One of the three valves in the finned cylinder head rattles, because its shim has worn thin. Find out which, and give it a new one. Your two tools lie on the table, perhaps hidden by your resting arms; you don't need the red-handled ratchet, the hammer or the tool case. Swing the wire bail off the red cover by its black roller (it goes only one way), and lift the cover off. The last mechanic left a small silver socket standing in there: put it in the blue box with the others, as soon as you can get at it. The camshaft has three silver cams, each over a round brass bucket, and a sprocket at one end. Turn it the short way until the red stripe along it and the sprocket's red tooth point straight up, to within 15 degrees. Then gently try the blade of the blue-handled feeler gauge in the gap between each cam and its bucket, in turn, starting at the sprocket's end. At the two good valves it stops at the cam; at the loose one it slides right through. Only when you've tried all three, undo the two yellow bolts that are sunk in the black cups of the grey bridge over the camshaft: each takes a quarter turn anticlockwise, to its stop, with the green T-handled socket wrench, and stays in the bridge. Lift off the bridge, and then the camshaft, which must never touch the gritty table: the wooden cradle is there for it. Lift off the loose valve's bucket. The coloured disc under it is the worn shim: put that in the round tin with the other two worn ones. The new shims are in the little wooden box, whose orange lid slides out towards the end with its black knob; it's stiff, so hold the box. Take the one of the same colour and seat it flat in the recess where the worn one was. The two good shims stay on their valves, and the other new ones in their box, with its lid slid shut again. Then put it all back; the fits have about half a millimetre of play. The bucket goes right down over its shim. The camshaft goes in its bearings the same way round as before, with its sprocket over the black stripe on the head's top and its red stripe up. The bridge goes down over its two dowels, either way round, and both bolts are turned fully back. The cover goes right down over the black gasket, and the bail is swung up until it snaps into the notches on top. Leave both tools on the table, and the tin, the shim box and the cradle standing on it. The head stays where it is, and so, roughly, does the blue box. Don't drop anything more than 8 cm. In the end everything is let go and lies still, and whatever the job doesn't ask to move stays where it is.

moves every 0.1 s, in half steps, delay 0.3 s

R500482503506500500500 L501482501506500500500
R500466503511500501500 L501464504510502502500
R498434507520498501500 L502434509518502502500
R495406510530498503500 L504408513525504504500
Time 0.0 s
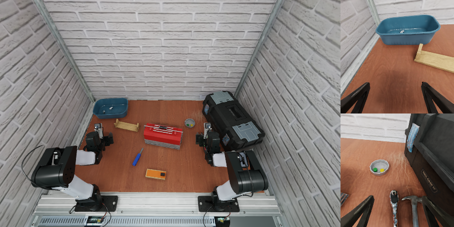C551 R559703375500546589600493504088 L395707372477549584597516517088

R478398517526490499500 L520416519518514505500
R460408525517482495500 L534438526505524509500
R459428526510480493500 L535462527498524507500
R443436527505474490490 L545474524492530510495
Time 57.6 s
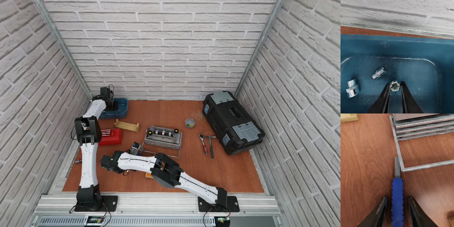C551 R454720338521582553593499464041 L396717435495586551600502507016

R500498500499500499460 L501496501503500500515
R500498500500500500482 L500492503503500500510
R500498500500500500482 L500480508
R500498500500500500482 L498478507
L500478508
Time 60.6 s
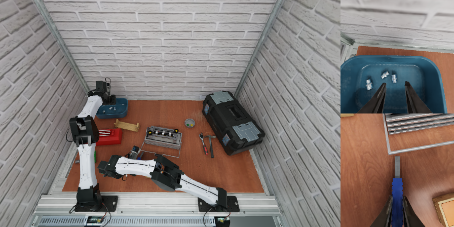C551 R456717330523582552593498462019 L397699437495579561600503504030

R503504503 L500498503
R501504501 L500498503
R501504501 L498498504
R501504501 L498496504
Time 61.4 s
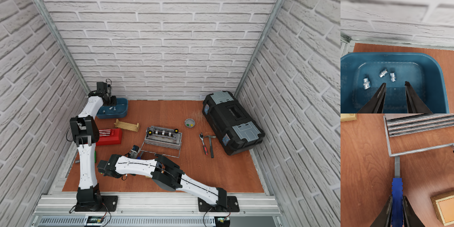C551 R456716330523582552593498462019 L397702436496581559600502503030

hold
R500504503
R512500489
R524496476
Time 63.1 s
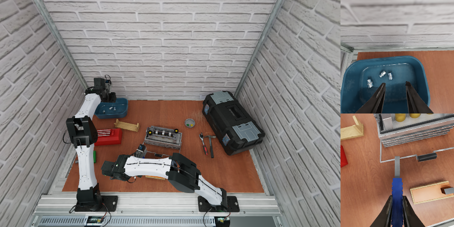C551 R465700325513583555594508465019 L403689434504578563599504489034

R507464520498480510490 L578512435483558499500
R510472518497478508490 L577510430483558496505
R512478516497478506490 L577508428485560495500
R512482516497476506490 L576512426485560492500
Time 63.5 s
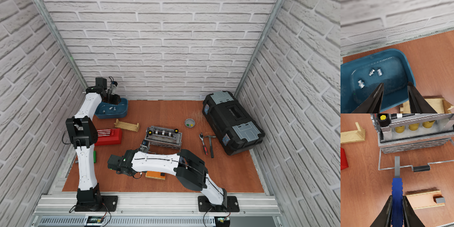C551 R470696329511583555595507471019 L412689429517581556594503467039

R509482516497478508490 L576516420483560491500
R504488513497478506490 L578522419484560488506
R495492510497478506490 L577524418482560486506
R493500507497480506490 L577528415482558484506
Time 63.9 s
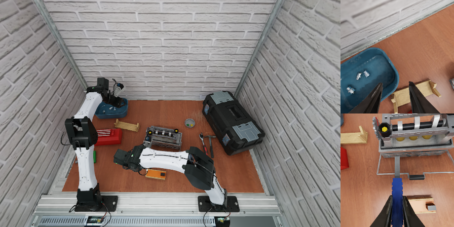C551 R475694333507583556598505481019 L423688420534583544580500440043

R496506504497484506490 L574528412483558481500
R498504504497488506490 L574532409483556478505
R498500507497490506490 L571528409483556475500
R497502506497490506490 L571522409482554471505
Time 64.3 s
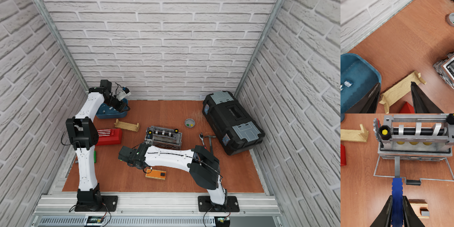C551 R477694335505583556599502488019 L431689412546583532564494423050

R497504503497490506490 L571518409482554468500
R497506500497492506490 L571524406481552464505
R494504500495492507490 L570532402475550460500
R493502501497494508490 L567540402471546459505
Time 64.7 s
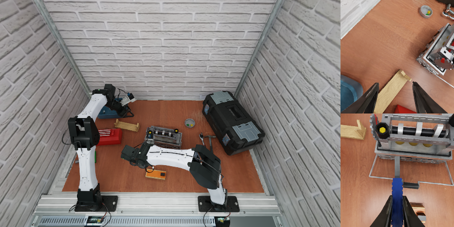C551 R479697336506583555600498492019 L442691401561578514539486409057

R493502501497494508490 L561540410471540459500
R493502498497494508490 L549544423471530464500
R493500498497496508490 L542542433471524467500
R492498500498496510490 L536536441472518469500
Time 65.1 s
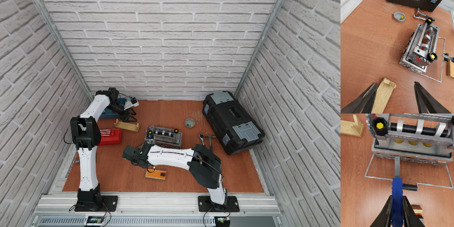C551 R480698336507584554600496494019 L450691392571570499517481403062

R492496500498498510490 L533532446472516472500
R490496498498498510490 L531532451472514474500
R490494498498498510490 L528532456471512477500
R490494498498498510490 L526528457473508479506
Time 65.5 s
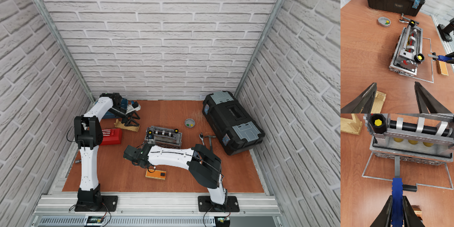C551 R481699336507584554600495495019 L455693386578561488503477403063

R490494498498498510490 L523526460473506479506
R492494500498498510490 L523524460473506479500
R493494498498498507490 L520522463473506482500
R494498500 L516524467472504484500
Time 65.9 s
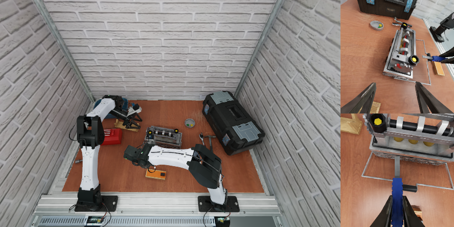C551 R480700336506584554600496495019 L458695382582554481494475403069

L511528471471502489500
L510526475472500490500
L508526476471500491500
L508528476471498491500
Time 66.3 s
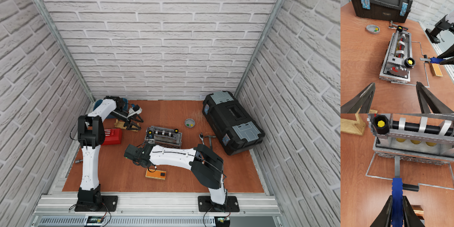C551 R479699336503585553600499496019 L460694380584550479490476403069

L507528478472498493500
L507524481476500495500
L504512483482500498500
L502502490490500498500
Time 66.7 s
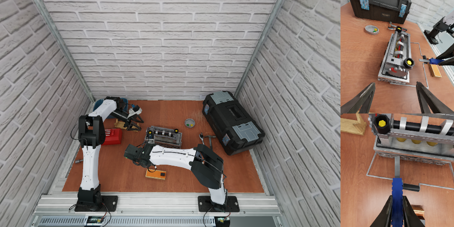C551 R479699336502585553600500496019 L460696379585547477490472405069

L502494496
L500494500
L499496501
hold
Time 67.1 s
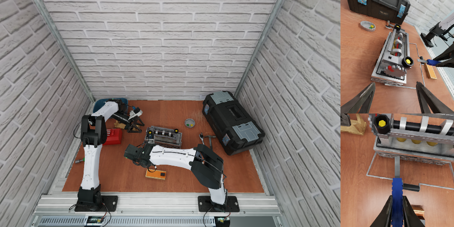C551 R479699336502585553600500496019 L461698377586544473489464407069

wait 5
L510504505
L519510507507500502500
L527514506507500502500
L528516501
L525510501
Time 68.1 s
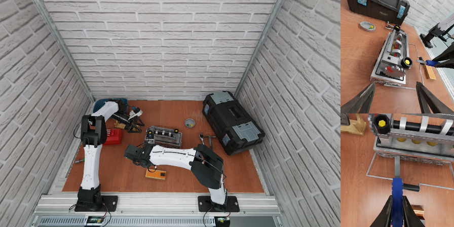C551 R479699336503585553600499496019 L461698377586544473489464407069

L520504504
L515496505507496499500
L515492502506496497500
L516488499504498499500
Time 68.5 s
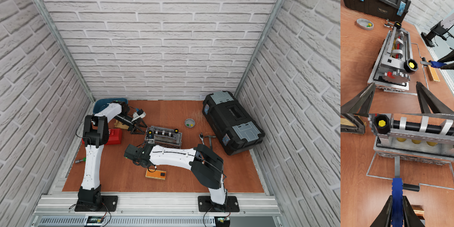C551 R479699336503585553600499496019 L465702376585545472488464407069

L517486498
L514484498
L508484500
L508484500
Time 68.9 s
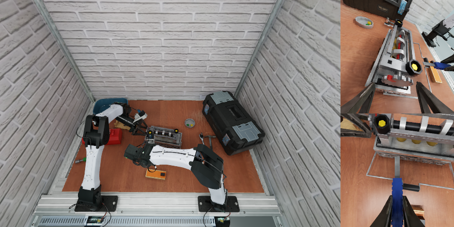C551 R479699336503585553600499496019 L467704375585545472489463408069

L507486502
L507486502
L507486502
L506486500
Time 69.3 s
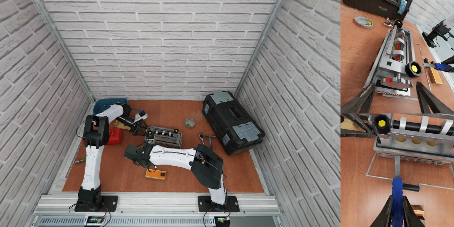C551 R479699336503585553600499496019 L468704375585545472490463408069

L506488500
L501494501
L497498503
L496502501
